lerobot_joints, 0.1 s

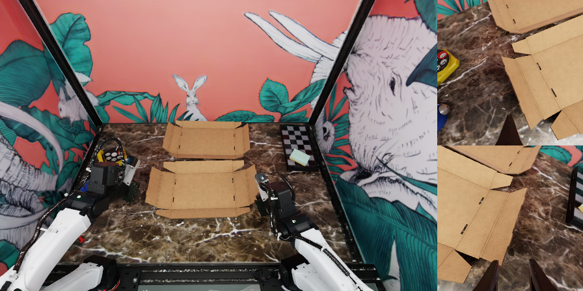R joints 21 46 26 -20 10 -10, 262 -234 120, 77 9 -64, 32 -91 26, 31. L joints -12 56 43 -33 1 9, 286 237 160, 68 -16 -72, -34 -93 -11, 0. Camera -126 -58 870, 64 -1 -77, -1 -100 0
{"right_j1.pos": 21.0, "right_j2.pos": 45.7, "right_j3.pos": 25.8, "right_j4.pos": -19.5, "right_j5.pos": 10.2, "right_j6.pos": -10.0, "right_grip.pos": 32, "left_j1.pos": -12.1, "left_j2.pos": 55.7, "left_j3.pos": 42.9, "left_j4.pos": -32.6, "left_j5.pos": 0.9, "left_j6.pos": 9.4, "left_grip.pos": 0}

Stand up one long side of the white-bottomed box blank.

{"right_j1.pos": 31.3, "right_j2.pos": 44.6, "right_j3.pos": 28.0, "right_j4.pos": -24.6, "right_j5.pos": 16.6, "right_j6.pos": -15.4, "right_grip.pos": 32, "left_j1.pos": -17.2, "left_j2.pos": 60.3, "left_j3.pos": 51.1, "left_j4.pos": -45.5, "left_j5.pos": 3.7, "left_j6.pos": 14.7, "left_grip.pos": 0}
